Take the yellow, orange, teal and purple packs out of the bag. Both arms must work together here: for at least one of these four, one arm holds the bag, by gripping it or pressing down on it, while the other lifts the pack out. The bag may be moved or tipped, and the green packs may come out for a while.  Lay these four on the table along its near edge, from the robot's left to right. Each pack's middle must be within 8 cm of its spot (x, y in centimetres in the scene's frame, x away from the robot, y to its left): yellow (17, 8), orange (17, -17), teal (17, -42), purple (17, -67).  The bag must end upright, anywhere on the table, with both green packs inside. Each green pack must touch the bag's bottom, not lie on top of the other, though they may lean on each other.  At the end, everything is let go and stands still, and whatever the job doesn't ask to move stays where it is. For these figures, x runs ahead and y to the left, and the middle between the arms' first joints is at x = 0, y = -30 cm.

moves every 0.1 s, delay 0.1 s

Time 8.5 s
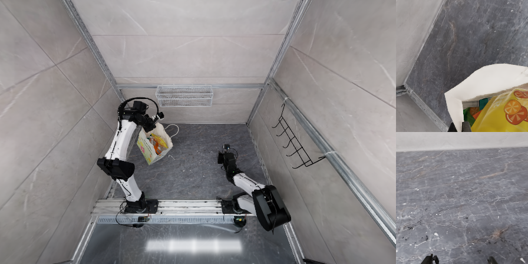C551 R543698360494544590600509502041 L421653386510585551551540424003

R479480488498502508500 L510472500511512509498
R472476485499500509500 L512474502511514510498
R469472486500501511500 L515477504511515511498
R469474488500502511500 L515484505510515511498
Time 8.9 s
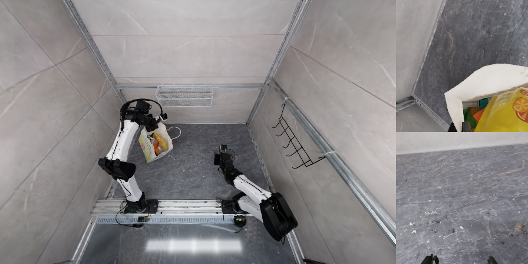C551 R533694355487545588598517506041 L426651386512584553539545419003

R469477489500502511500 L513487506510514511498
R468480491500503511500 L513486508511514512498
R467482493500503511500 L513487510512514512498
R464483495500503511500 L513490512511514513498
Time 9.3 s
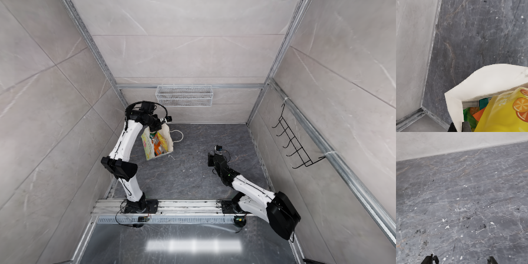C551 R520689351479545587596526510041 L433652386514584552524548416003

R463485495500503511500 L514494514511514513498
R462484496501503512500 L514496515512513514498
R461483497502503512500 L514496516513513514498
R474482501503504511500 L507491513513509512498
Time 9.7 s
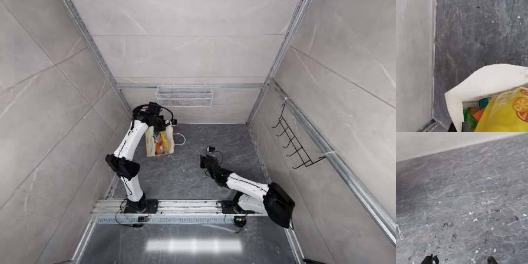C551 R507689347472546584594533513041 L440656388514584552507551415003

R472479502504504512500 L508491516513508512498
R468477501504504513500 L510493519514507514498
R457477499504502514500 L514497521515508516498
R468478501504502512500 L509495518514507513498
